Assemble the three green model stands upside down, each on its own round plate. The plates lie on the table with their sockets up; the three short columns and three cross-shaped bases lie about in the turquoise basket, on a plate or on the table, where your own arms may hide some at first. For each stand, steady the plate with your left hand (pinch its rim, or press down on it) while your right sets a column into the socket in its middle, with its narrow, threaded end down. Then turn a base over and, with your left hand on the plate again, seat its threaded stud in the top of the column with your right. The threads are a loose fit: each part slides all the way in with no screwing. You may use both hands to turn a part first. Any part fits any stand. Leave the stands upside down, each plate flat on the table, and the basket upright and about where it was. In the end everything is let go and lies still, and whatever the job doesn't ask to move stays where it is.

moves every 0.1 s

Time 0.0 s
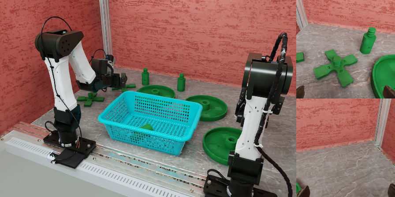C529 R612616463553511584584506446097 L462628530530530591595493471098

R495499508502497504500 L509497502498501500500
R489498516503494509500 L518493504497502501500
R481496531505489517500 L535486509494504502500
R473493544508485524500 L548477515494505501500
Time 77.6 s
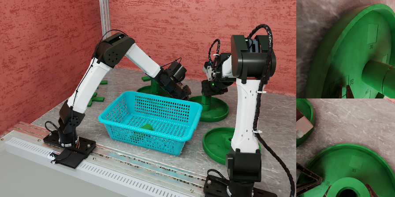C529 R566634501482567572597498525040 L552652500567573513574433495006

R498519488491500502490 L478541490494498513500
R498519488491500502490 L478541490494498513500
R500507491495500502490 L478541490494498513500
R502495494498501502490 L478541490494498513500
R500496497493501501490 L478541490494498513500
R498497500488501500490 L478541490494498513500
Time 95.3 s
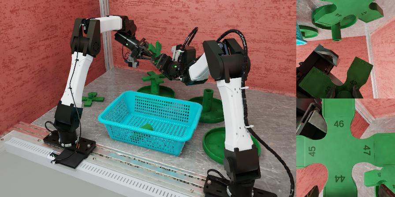C529 R509605515432511573556572541075 L508601525583550476534488593023

R499494502
R499495501
R499495501
R499495502
R499494501
R499494501
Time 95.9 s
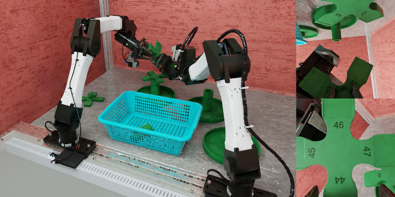C529 R509605515433511573556572541075 L508601525583550476534488593023

R499495501
R499496501
R499496500
R499497500
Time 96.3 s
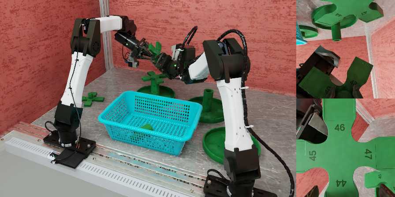C529 R509605516433511573556572540075 L508601525583550476534488593023

R499497499
R500497500
R500497500
R500497500
R500497500
R500497500
R500498499
R500498499
hold
R500498499
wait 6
R500498500501500500460
R500499500501500500460
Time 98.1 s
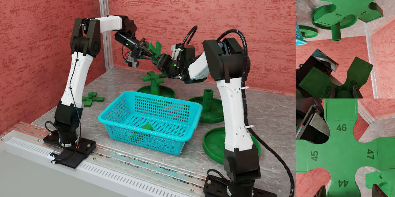C529 R509604515433511573556572540048 L508601525583550476534488593023

R499497499501500500460
R500495499500500500463
R501497500500500500468
R501497500500500500468
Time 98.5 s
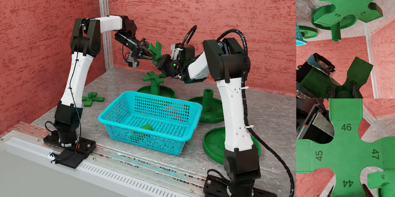C529 R508603515432511573556572541033 L508601525583550476534488593023

R501497500500500500468
R501497500
R501497500 L499500500500500500539
R501497500 L499500500500500500539
R501497500 L499499500500501500530
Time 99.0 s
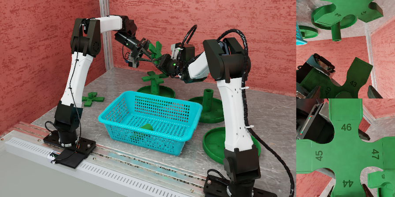C529 R508603515432511573556572541033 L508601525583550476534488593060

R501498501 L499499500
L498499500
L497504499
L492502501
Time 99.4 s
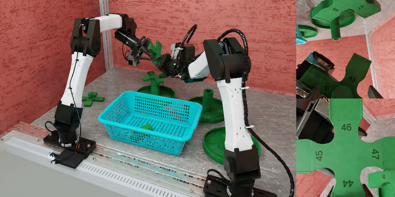C529 R508603515432511573556572541032 L508599525583550477534486593060

L486499504
L477494507
L470495510497500501500
R508502496 L478505511505504502500
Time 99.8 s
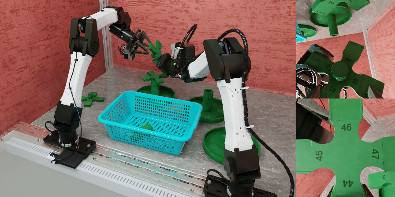C529 R508602515432511573556572541032 L502592528584550480534480592060

R516505492500501499490 L489515511513510503500
R532508485498502496490 L503523502524517505500
R547511480497504494490 L510526498532521506500
R560513474496505491490 L517528484537524508500
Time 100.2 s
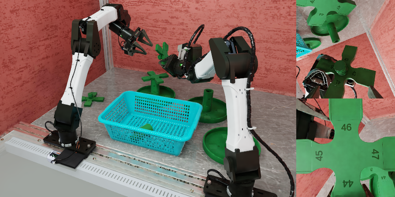C529 R518603511436514575559572537032 L502593528580556481546461580060

R564518469494505489490 L520525474540526508500
R564523463492504487490 L528520467543526506460
R562528460490503487490 L535515466545525504460
R560529457489502489490 L548519473540520502467
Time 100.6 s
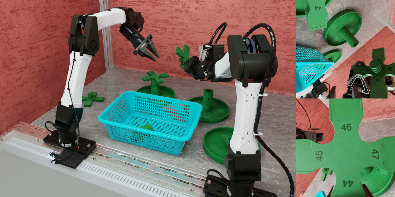C529 R541604502445524580569566528032 L513598512571567481567442546018

R559529455488500491490 L557525480535516501487
R551520475486500492490 L562531490527510500494
R542511496485500493490 L561533495521505499500
R526508510481501490490 L557535498516501498500
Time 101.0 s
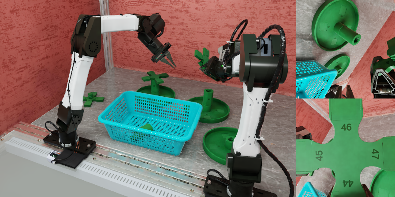C529 R560602497452534581576562518032 L532603501570570486572433519007

R516511514477502486490 L554543500512498498500
R511527504470503482490 L545556502507497500500
R511540493464504479490 L539562503505496500500
R508547478460503476490 L530561505505496500500
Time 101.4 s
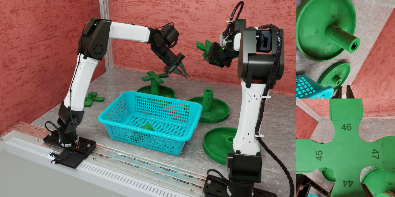C529 R564596503463554576586550506032 L544615497570570489571431514007

R508546469459501474490 L524559505505496499500
R509546460458499472490 L518554507505497499500
R511545455457497472490 L515552507504497499500
R511548454458495473490 L511549507504497499500
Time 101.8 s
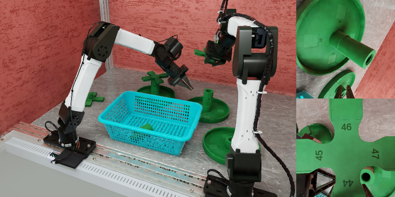C529 R565598498481580557596526495032 L549627496571570491570430513007

R510549454458493475490 L509547506503498499500
R509554458462493479490 L507543505503498500500
R508556464466493483490 L507540505503498500500
R507552470473495488490 L506536504503498501500
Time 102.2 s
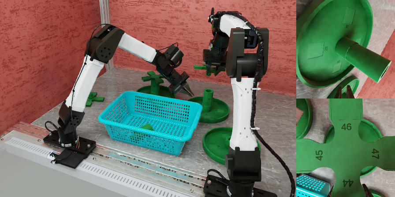C529 R567608490495595531600506496032 L550635496572569492569429513007

R506545479481497492490 L504535504
R503532485487498495490 L503530504
R502527488490498497490 L501528504
R500522491491498498490 L500527503
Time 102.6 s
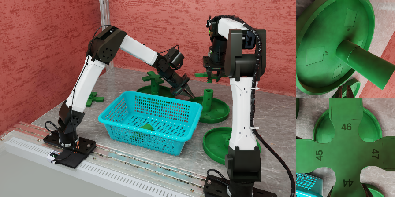C529 R568613488499597525600502496032 L552637496573568493568428512007

R499521491492498499490 L500527503
R499520491492498499490 L500531502500499503500
R499520491492498499490 L500535502500499503500
R499518493493499499490 L501540501500499503500
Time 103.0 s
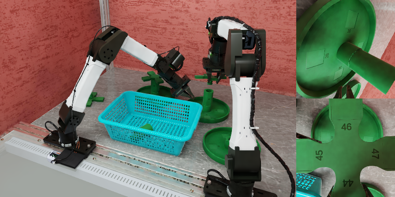C529 R568615487500597522600501497032 L552639497573568493568428512007

R499514494494499499490 L503542501500499503500
R500510495495500500490 L503543500500499503500
R500504496 L503542500
R500501498 L502537501
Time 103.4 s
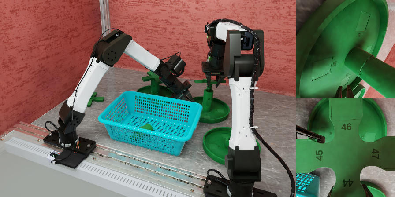C529 R568618485500598517600500498032 L554645496572569492569429512007

L502533502
L495538500500498505500
L489544497499498508500
R500498501 L483552494497497511500
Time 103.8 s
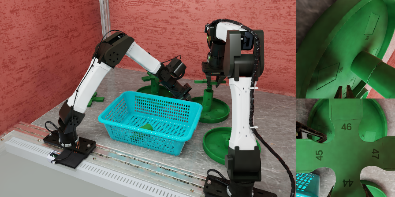C529 R568618485500599517600500498032 L553650496571570492570430513007

R501498501 L478558492496497514500
R501498502 L482550494497498512500
R500498502 L484543495497498510500
R500498502 L485542495497498510500
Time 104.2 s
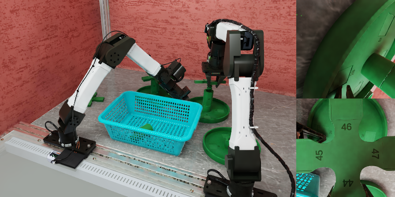C529 R568618485500599517600500498032 L552652495570571492571432514007

R500498501 L484542494497498510500
L484542495497498510500
L484542495497498510500
L485542494497498510500
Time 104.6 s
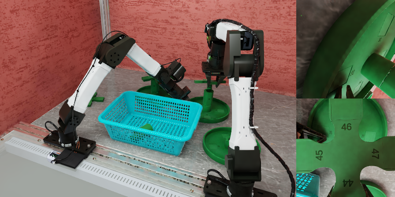C529 R568618485500599517600500498032 L552652495570571492571431514007

L484542494497498510500
L484542494497498510500
R501503501 L484542494497498510500
R503508502500500499490 L483542494497498511500
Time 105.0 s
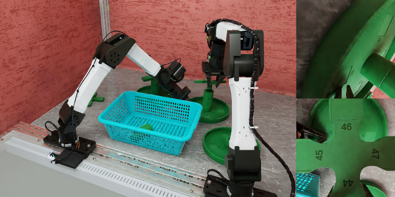C529 R568618485500599517600500498032 L553652495571570492571431514007

R502513502 L483542494497498511500
R501518501498499499490 L483542494497498511500
R501520499 L483542494497498511500
R501519498497500499490 L483542494497498511500
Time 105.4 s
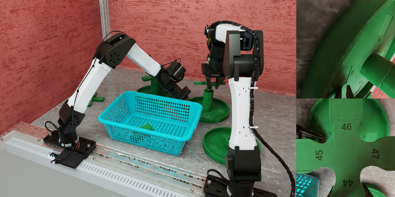C529 R568621486500599516600500498032 L553652495571570492571431514007

R501517498 L483542494497498511500
R501515498 L483542494497498511500
R502515497496500500490 L483542494497498511500
R501515497496500500490 L483542494497498511500
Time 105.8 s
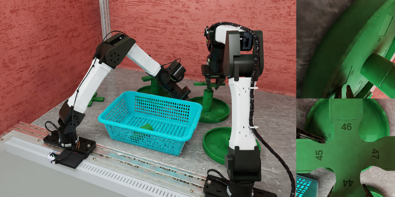C529 R568622486501598518600500498032 L553652495571570492571431514007

R501515498496500500490 L483542494497498511500
R501516500496499500490 L483542494497498511500
R500518500497499500490 L483542494497498511500
R500516500500499500490 L483542494497498511500
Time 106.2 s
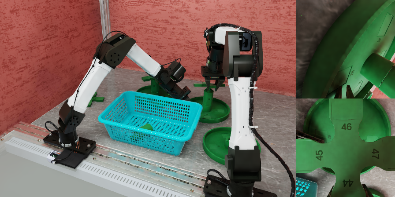C529 R568623487501598517600500498032 L553652495571570492571431514007

R500516497505500500490 L483541494497498511500
R500519495509500499490 L483542494497498511500
R500521493511500499490 L483542494497498511500
R500523494513500499490 L483542494497498511500
